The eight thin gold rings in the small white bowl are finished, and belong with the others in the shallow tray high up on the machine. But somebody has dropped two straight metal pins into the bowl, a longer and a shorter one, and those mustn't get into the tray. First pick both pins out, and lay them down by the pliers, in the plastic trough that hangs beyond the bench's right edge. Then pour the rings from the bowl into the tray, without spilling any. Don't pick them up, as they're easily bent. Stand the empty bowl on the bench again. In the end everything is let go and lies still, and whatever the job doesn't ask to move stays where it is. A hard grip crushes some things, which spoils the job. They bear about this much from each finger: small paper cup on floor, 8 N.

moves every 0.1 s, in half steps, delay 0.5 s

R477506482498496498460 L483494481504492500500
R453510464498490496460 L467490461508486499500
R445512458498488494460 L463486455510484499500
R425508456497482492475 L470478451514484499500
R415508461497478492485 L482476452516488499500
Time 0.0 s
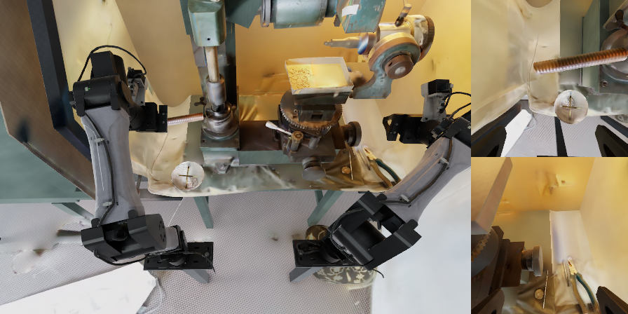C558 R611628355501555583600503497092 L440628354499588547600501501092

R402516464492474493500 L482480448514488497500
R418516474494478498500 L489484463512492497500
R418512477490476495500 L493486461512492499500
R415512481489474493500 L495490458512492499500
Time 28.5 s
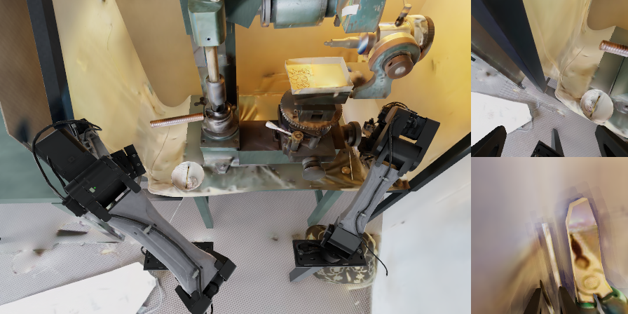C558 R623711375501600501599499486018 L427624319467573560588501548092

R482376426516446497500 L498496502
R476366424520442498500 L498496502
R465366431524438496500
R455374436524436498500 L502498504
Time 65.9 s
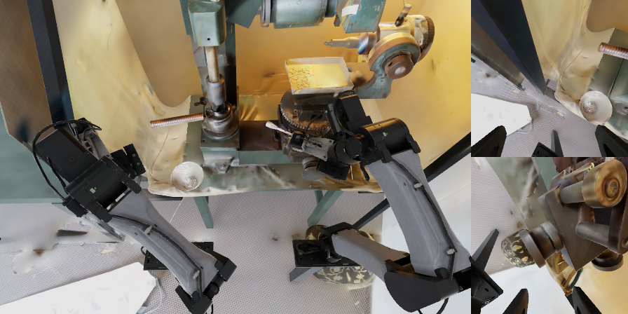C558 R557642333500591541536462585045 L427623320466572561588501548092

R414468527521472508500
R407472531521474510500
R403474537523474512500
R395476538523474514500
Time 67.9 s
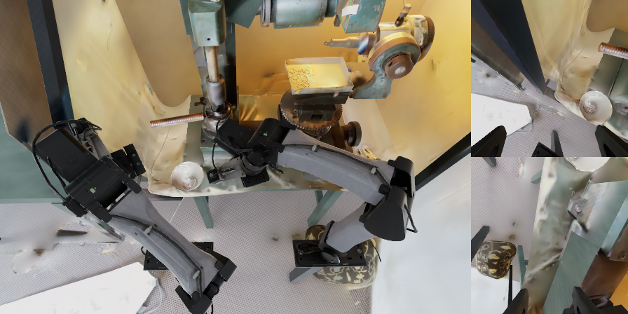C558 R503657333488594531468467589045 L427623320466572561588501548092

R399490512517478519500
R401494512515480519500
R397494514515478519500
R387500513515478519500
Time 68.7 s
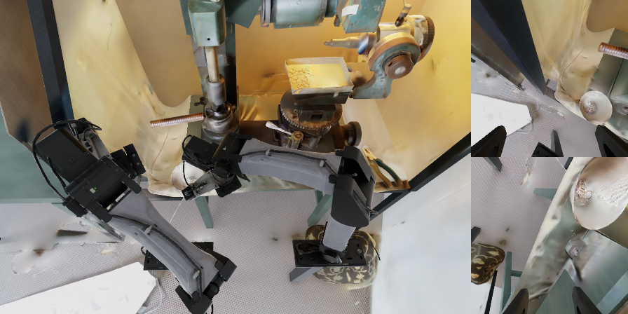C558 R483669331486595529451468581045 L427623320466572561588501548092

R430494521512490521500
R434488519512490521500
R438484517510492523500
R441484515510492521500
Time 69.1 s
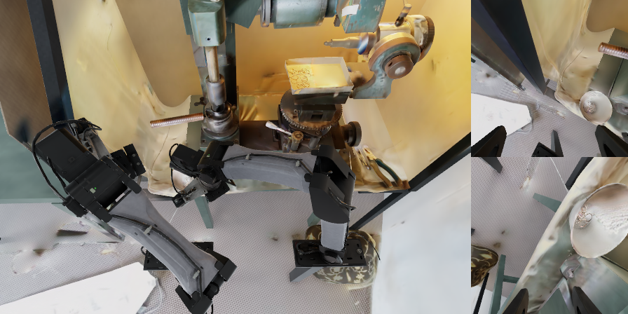C558 R477675330485595528445468577045 L427623320466572561588501548092

R443486514511492519500
R445488514509492519500
R445486512509492519500
R447480512509492519500
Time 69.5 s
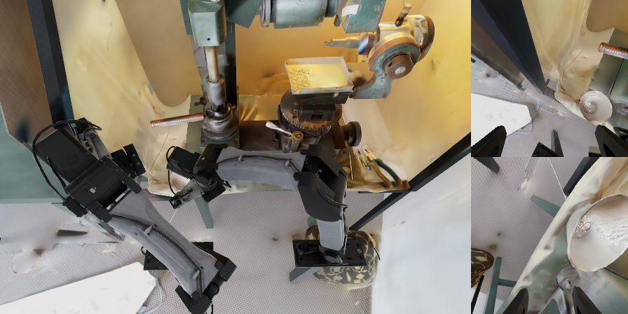C558 R473679332484594529443467576045 L427623320467572561588501548092

R451476510509492519500
R453472510509492519500
R453470510509494519500
R453470508509494519500
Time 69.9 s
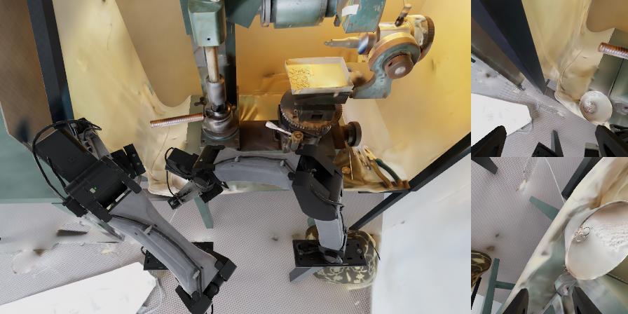C558 R471681332483594529443467575045 L427623320467572561588501548092

R453470510509494519500
R453470508509494519500
R453470508509494519500
R453470510509494519500
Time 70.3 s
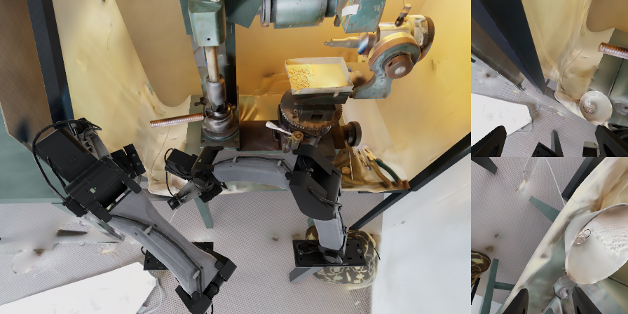C558 R471682333483594529442467575045 L427623320467572561588501548092

R453470510509494519500
R453470510509494519500
R453470510509494519500
R453470510509494519500
R457472509509496519500
R469480506507496515500
R484488505503498508500
R492492503
R494492502
R494492502
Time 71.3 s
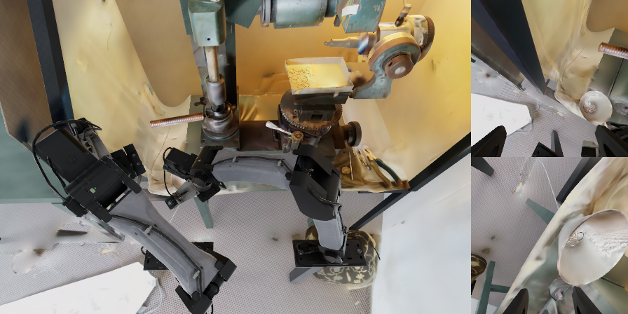C558 R467680333478593531443462573045 L427623320467572561588501548092

R494492504
R494492504
R494492504
R494492504
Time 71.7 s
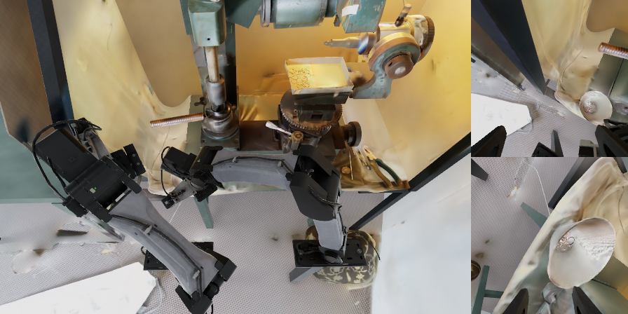C558 R466679333476592531443461572045 L427623320467572561588501548092

R494492502
R494492502
R496494502
R496494502
R498494502
R493516508
R489532511
R489546515
R495554516
R501552512
R503546510
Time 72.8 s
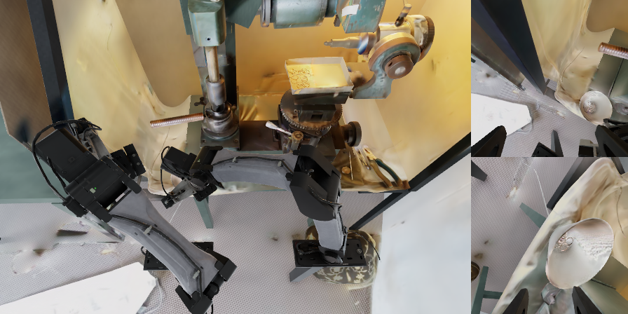C558 R465679334475592532443460572045 L427623320467572561588501548092

R505540512
R507538513
R511538511
R511538511
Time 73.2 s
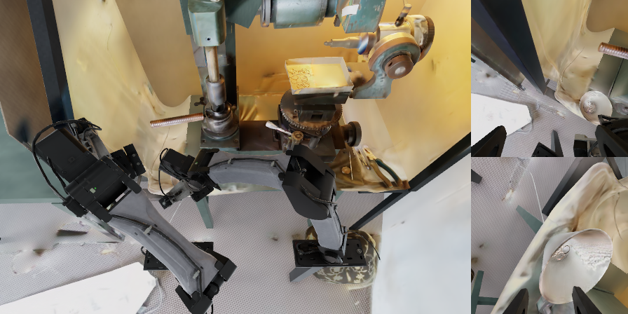C558 R462683335473591532443458571045 L427623320467572561588501548092

R511540509
R511534507
R514530505
R516524503
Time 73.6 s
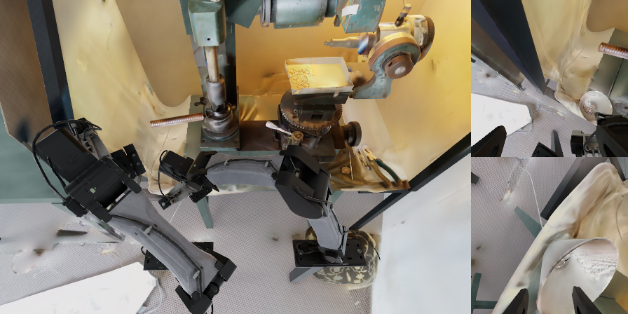C558 R460686336473590533443457570045 L427623320467572561588501548092

R518522503
R518522503496502496500
R518524503496502496500
R518524503496502496500
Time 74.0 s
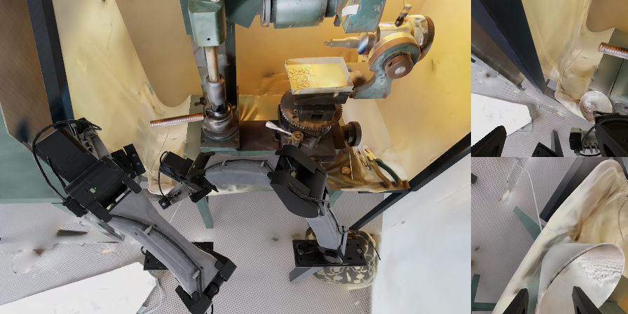C558 R460689337473590533443457570045 L427623320467572561588501548092

R518522501496502496500
R520524502496502494500
R520522502496502494500
R520522502496502494500
R520522502496502494500
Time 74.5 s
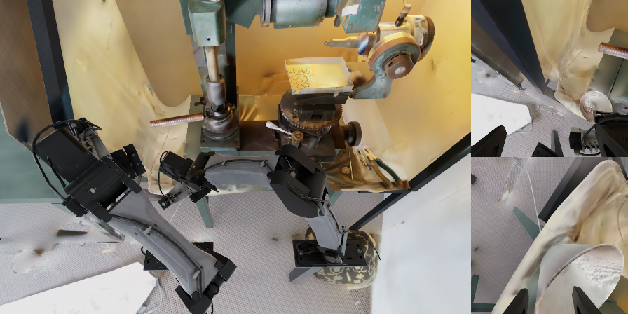C558 R459689337472590533443457570045 L427623320467572561588501548092

R520522502496502494500
R520522502496502496500
R516520501496502496500
R510514501
R502506500
R502506498
R502506498
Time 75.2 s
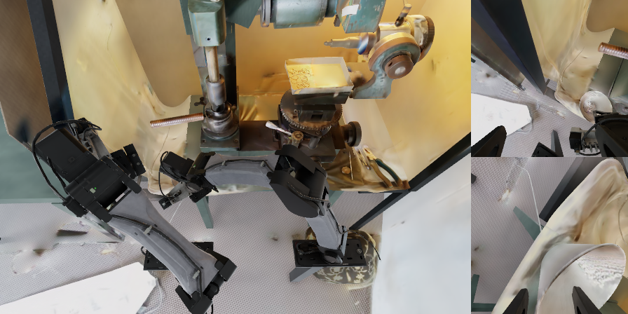C558 R460690337473591533443458570045 L427623320467572561588501548092

R502506498
R502506498
R502506498
R502504498
R502504498
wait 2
R500502500498500500463
R500502500498500500463
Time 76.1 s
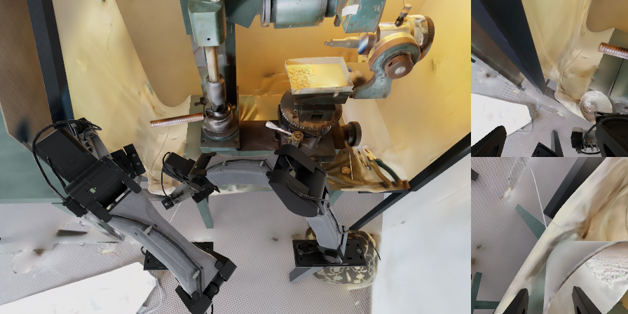C558 R462691338475591533443459571045 L427623320467572561588501548092

R500502500498500500481
hold
hold
hold
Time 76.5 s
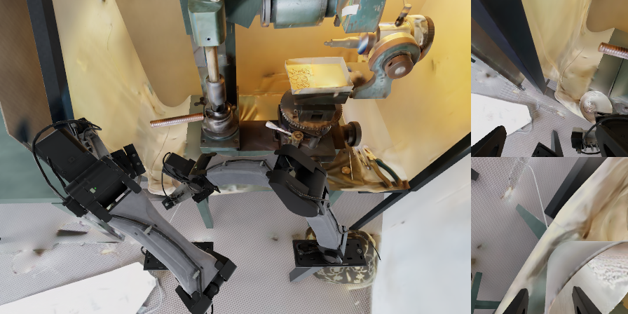C558 R462691338475591533443459571027 L427623320467572561588501548092

hold
hold
hold
hold
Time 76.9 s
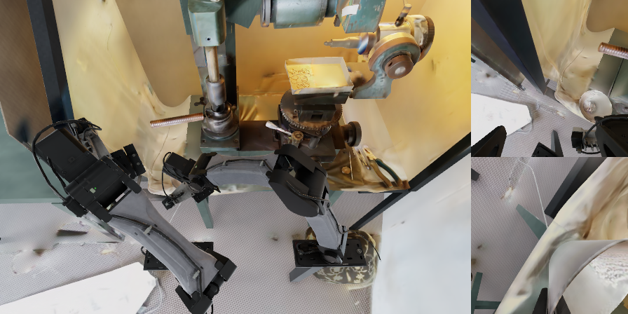C558 R462692338474591532443459571006 L427623320467572561588501548092

R500476500
R500450500
R501418488500500504500
R500390476501498508500
R514366471503498516500
R524336470502500524500
R516354475504500526500
R529360486504504528500
R542372497502506528500
R563374511502508530500
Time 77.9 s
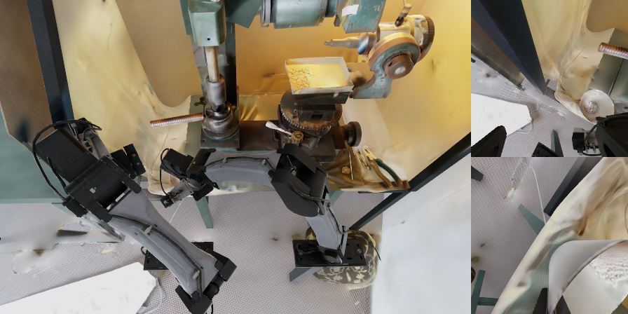C558 R463686337476592530442461572006 L427623320467572561588501548092

R579368522503510534500
R584368527505512537500
R582374523505508537500
R581380516507508537500
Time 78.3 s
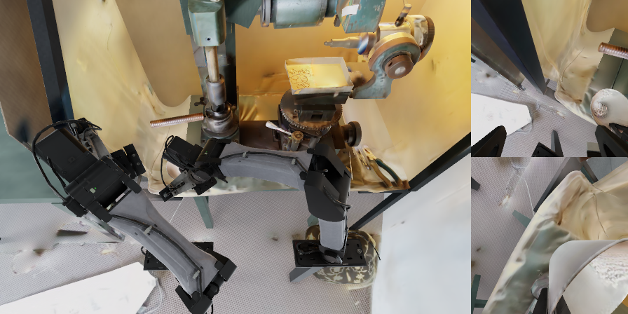C558 R465668335464588531447453570006 L427623320467572561588501548092

R581386514509506537500
R581386514511508537500
R579382514511508539500
R575380516513508541500
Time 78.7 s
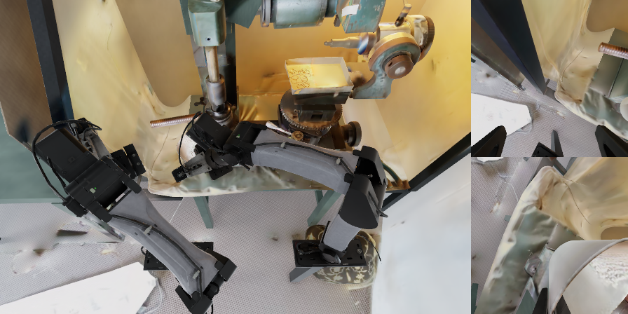C558 R477650341453581536461445574006 L427623320467572561588501548092

R575380516515508541500
R571380518517506541500
R569378519519506544500
R565372521521506544500
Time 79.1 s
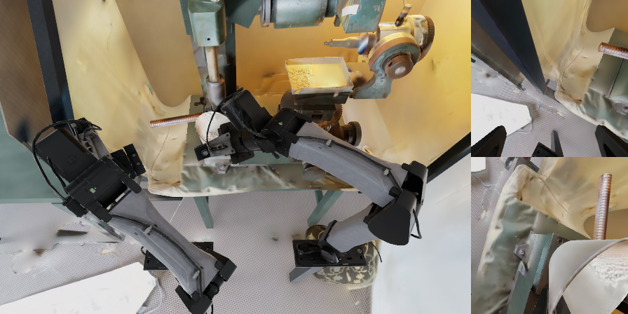C558 R491636347444571542477438575006 L427623320467572561588501548092

R563360521524506546500
R536378505525500538500
R511394491526496530500
R494416477522492522500
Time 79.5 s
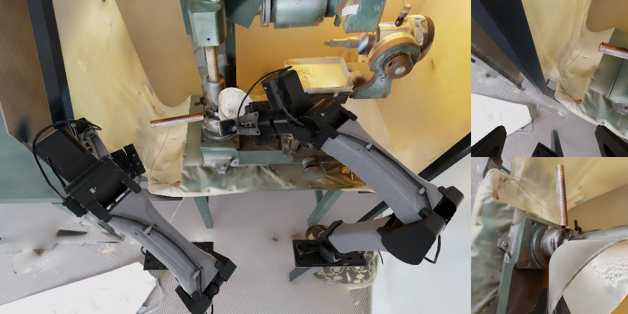C558 R505624353438560550494433574006 L427623320467572561588501548092

R494426477519494518500
R496430480519496516500
R497432482519498514500
R499432484519498514500
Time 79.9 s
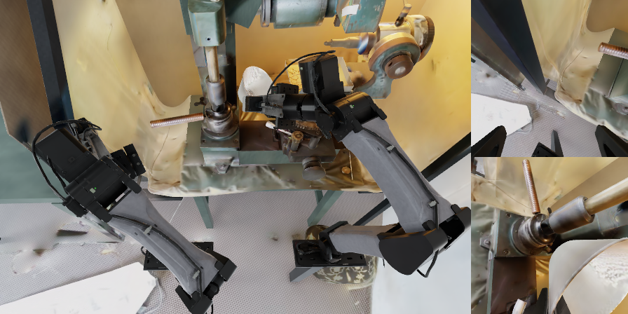C558 R514616359435552556508432573006 L427623320467572561588501548092

R499432484519498514500
R499432484519498514500
R499432484519498514500
R499432484519498514500
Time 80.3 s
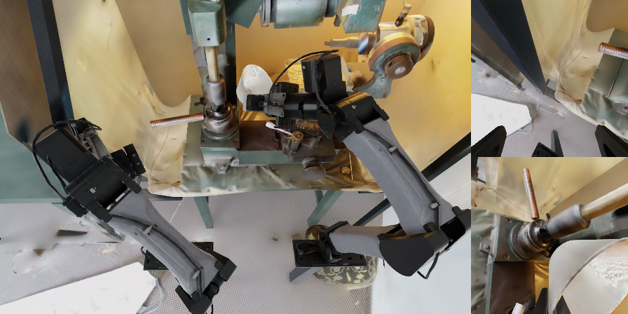C558 R513615358432550554507431572006 L427623320467572561588501548092

R499438484517498513500
R499454488513500511500
R496480494506500506500
R496498500
R496504502
R496504502
R496504502
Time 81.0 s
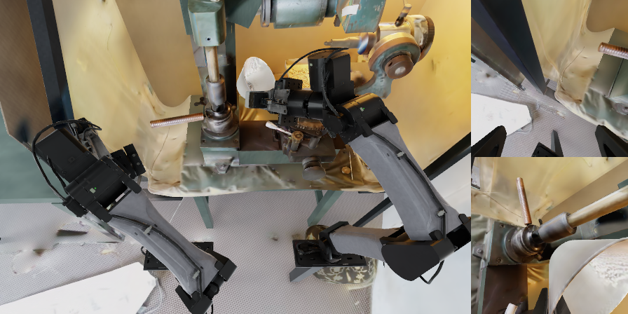C558 R514608357430543557510427567006 L427623320467572561588501548092

R496504502
R496504502
R496504502
R496504502
R498504502
R500506504
R500506504
R500506504
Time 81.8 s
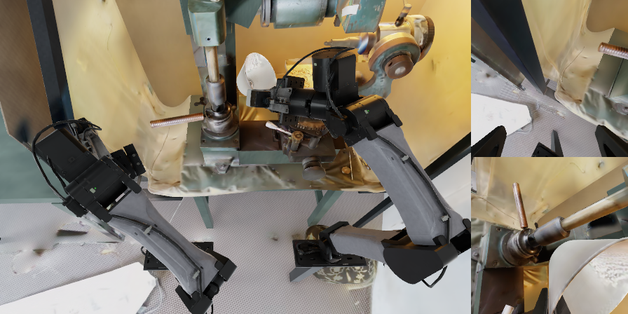C558 R513606356429540558511426566006 L427623320467572561588501548092

R513498507500506506500
R527488510499512512500
R547484514499516518500
R563484517498520522500
R566496523496522522500
R560504529494522522500
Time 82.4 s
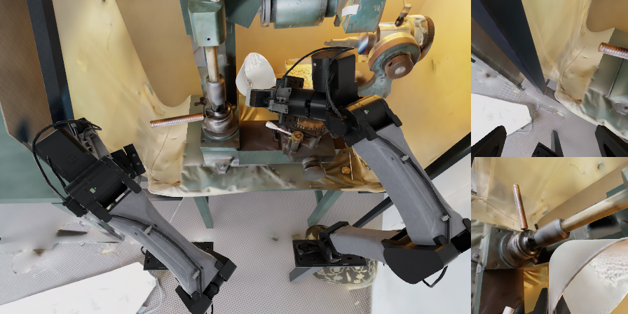C558 R513605356429540558512426566006 L427623320467572561588501548092

R557510537493524517500
R559512543493526515500
R565512543495528512500
R569516542495530508500
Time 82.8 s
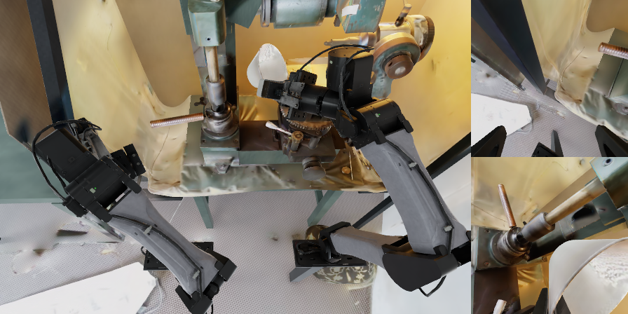C558 R522600359432531566527427563006 L427623320467572561588501548092

R571516540496532506500
R573516538494532504500
R567514535495534508500
R563510535495534512500
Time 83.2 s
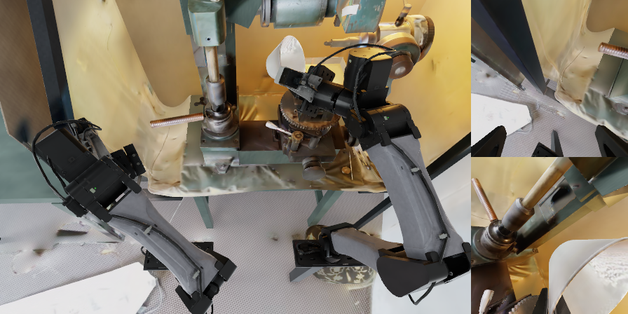C558 R531600364439527574541431559006 L427623320467572561588501548092

R546508532499528518500
R538506527502526522500
R524508522504520524500
R517504515508518525500
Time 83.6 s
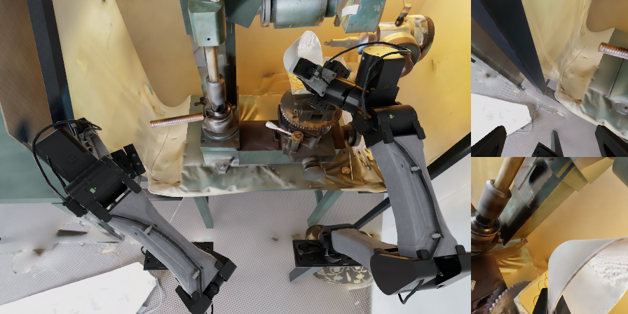C558 R541600369448526581551433554006 L427623320467572561588501548092

R513496513510516525500
R511494511510514523500
R509494511510512523500
R507496509510510523500
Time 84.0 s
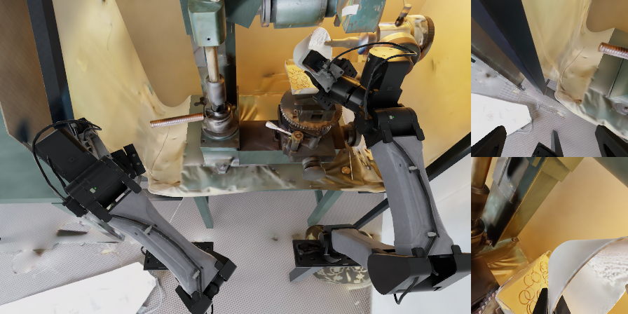C558 R544600372452521585562439550006 L427623320467572561588501548092

R506500506508508523500
R506498504508508523500
R504496504508508523500
R502496502508508523500
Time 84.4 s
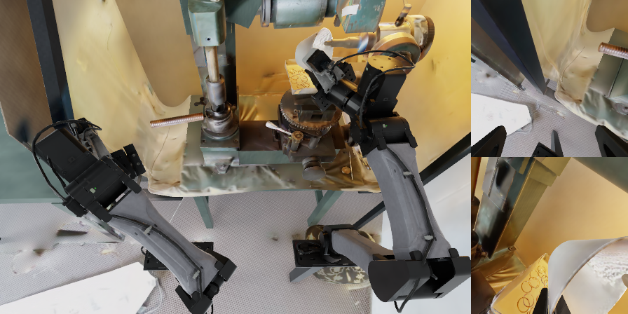C558 R544599372453511587570445545006 L427623320467572561588501548092

R504496502506508525500
R508496505506508525500
R511496507504508524500
R511498507504508524500
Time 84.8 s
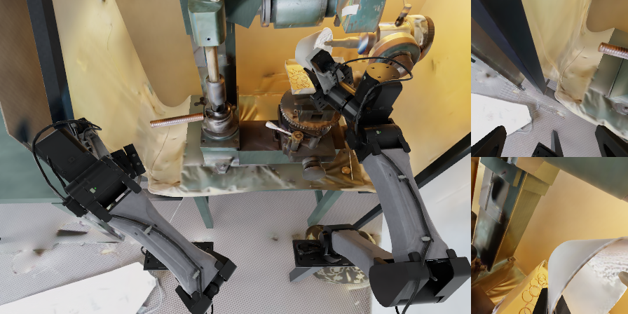C558 R543599373452504588576451543006 L427623320467572561588501548092

R511498507504508524500
R512500505504508524500
R514498505504510526500
R516498505504510526500
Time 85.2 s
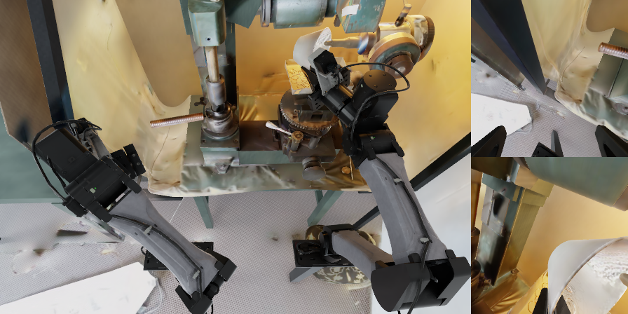C558 R542597372451495587580458543006 L427623320467572561588501548092

R518496503504510526500
R520496504504510526500
R522498504504510526500
R522498504504508526500
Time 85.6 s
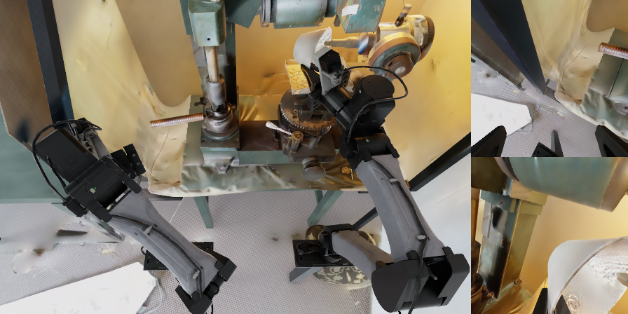C558 R541596372451487586584468543006 L427623320467572561588501548092

R520502504503510518500
R518506505501510512500
R518510505498510506500
R517516507496510504500
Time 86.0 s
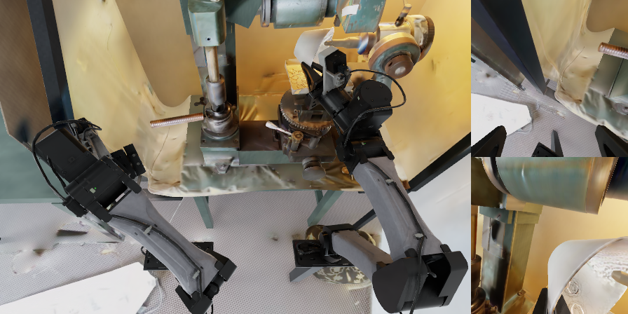C558 R541594372453479586588477543006 L427623320467572561588501548092

R515520509496510504500
R515520509496510502500
R515520509496512502500
R515522509494512502500
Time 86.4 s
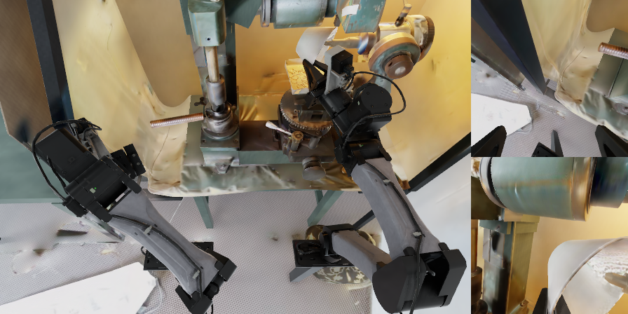C558 R542592371454473585589482543006 L427623320467572561588501548092

R515522509494512502500
R515522509494510502500
R515522509496510502500
R515522509496510502500
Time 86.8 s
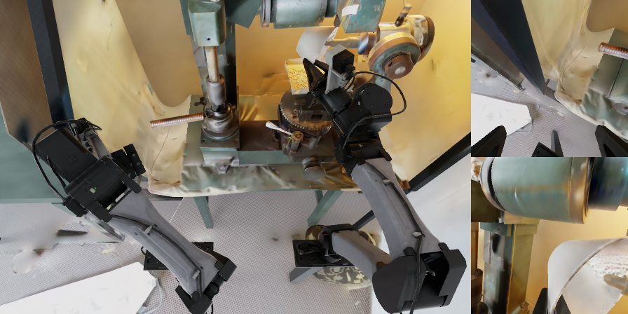C558 R542592371454473584589483543006 L427623320467572561588501548092

R515522509494510502500
R515522509494510502500
R515522509494510502500
R515522509494510500500
R515522509494510500500
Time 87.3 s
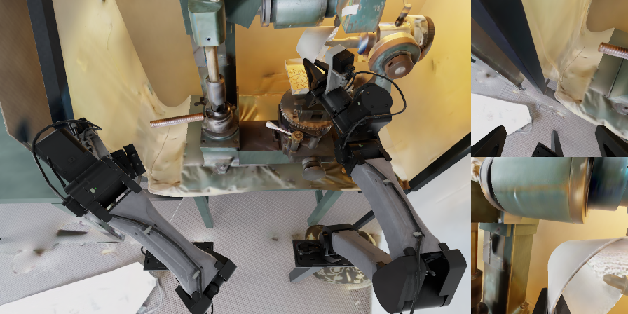C558 R542592371454473585589483543006 L427623320467572561588501548092

R515522509494510500500
R515522509494510500500
R515522509494510500500
R515522509494510500500
R513520507496508500500
R508514507496506500500
R506510504
R506506502
R506506502
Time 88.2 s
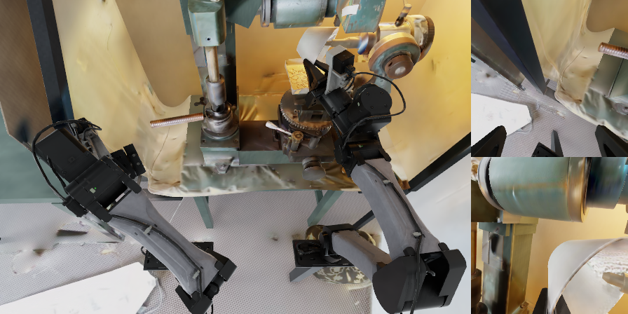C558 R543593372456473585590484541006 L427623320467572561588501548092

R504506502
R504506502
R504506504
R502512504497504488500
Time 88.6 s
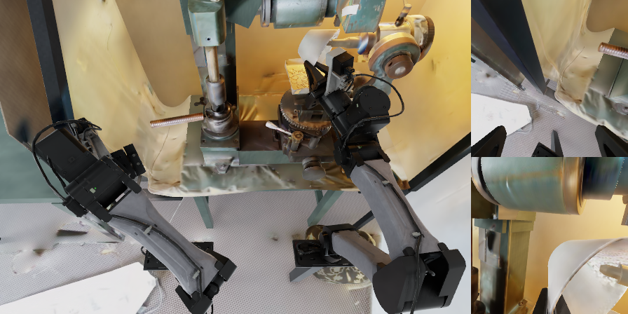C558 R543594372457474586590485540006 L427623320467572561588501548092

R500520506494504475500
R498524506491506463500
R496522502489504455500
R498512498492502451500
R502512496492502449500
R508516499490500449500
R508518499488498449500
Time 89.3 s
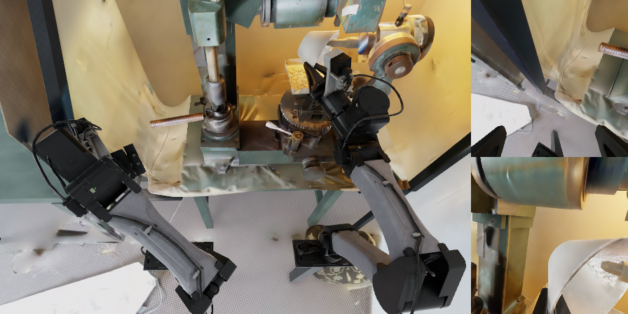C558 R543597373457479588590480539006 L427623320467572561588501548092

R508520501484498449500
R508524503480496448500
R508532503476494450500
R510538499474492450500
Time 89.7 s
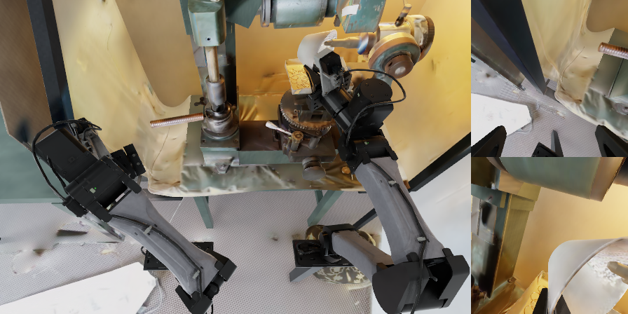C558 R544598373457492590585462537006 L427623320467572561588501548092

R491542489476482452500
R473544480479474456500
R444538470487464467500
R423528460492458477500
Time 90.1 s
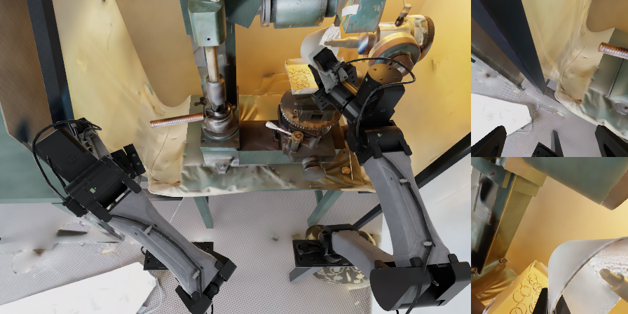C558 R547597373459506591575445537006 L427623320467572561588501548092

R426514466497460486500
R425502462499460490500
R423496456501460492500
R427494458500462494500
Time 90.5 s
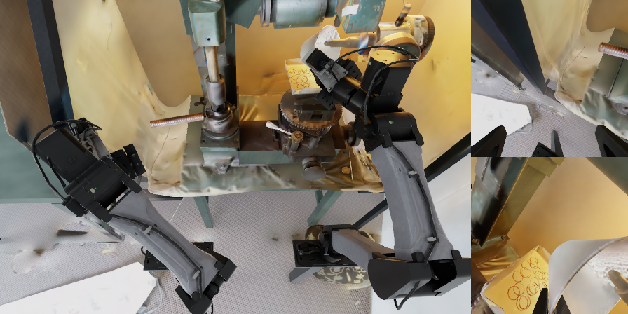C558 R547600372458521588562435545006 L427623320467572561588501548092

R425498456501462490500
R423498454501462484500
R435498461501468486500
R434512469500472480500
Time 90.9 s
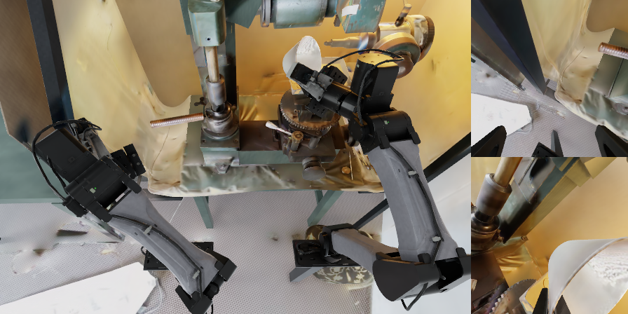C558 R535603366444527579547432556006 L427623320467572561588501548092

R432532477496474474500
R439534483496478474500
R445546488496484472500
R451554486494488469500
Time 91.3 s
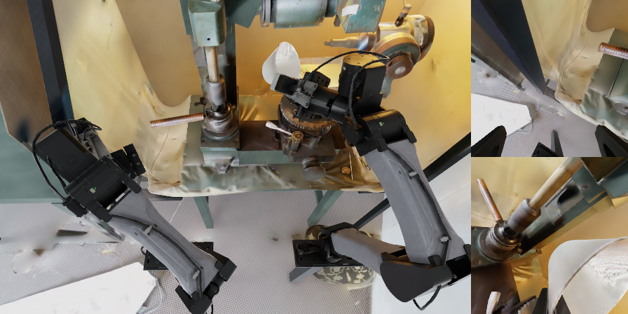C558 R525602360434528570535429561006 L427623320467572561588501548092

R441560481495486467500
R459548489494492475500
R463550489494494475500
R463554485494494473500
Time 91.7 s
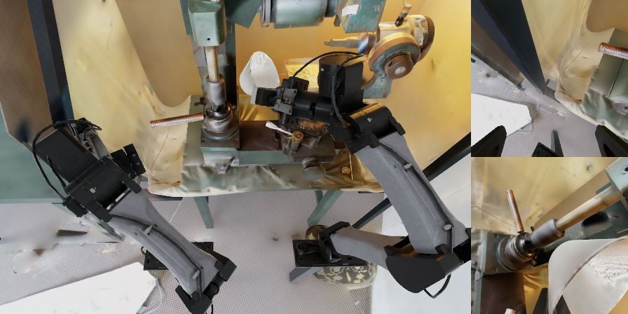C558 R514606355428537559517427566006 L427623320467572561588501548092

R450566478492490469500
R461558485494492473500
R463560489494494473500
R461562487494494471500
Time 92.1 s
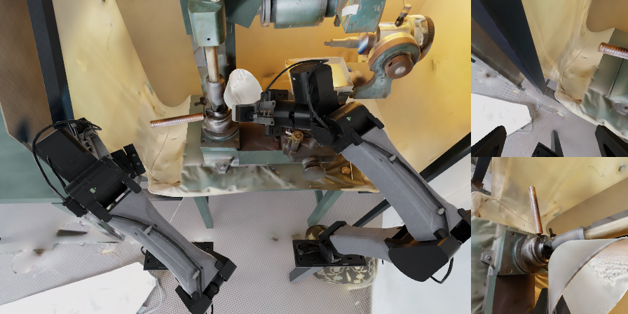C558 R505614352430547553504427569006 L427623320467572561588501548092

R449574480492492469500
R461564485492494473500
R463560491494494475500
R460558497496496476500
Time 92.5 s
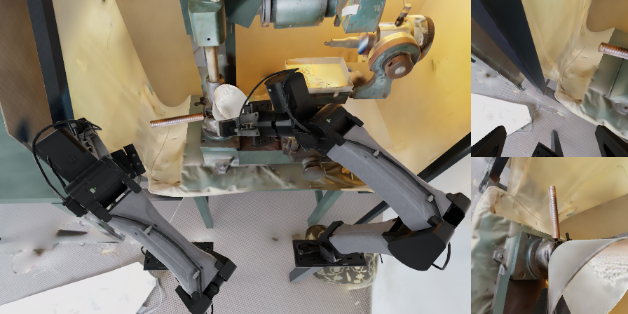C558 R498622348433556548492430570006 L427623320467572561588501548092

R446568494494492471500
R456556497496494476500
R456554493496494478500
R455552488498494478500
